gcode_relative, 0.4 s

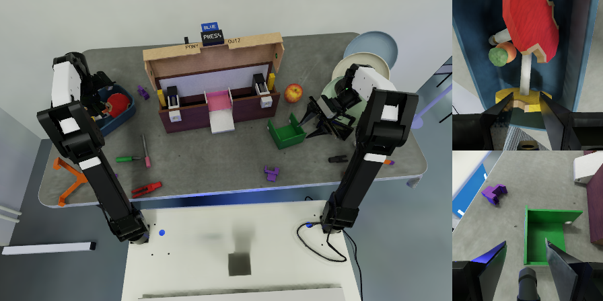R 304 -258 89, -21 67 -71, 95 30 1, 48. L 427 494 92, 10 26 -96, -74 -63 -25, 34. Camera -150 31 819, 47 -1 -88, -5 -100 -1

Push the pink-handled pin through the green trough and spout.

T1 G91 G1 X-6.4 Y13.5 Z-15.9 A0.3 B0.8 C-0.1 S25.9
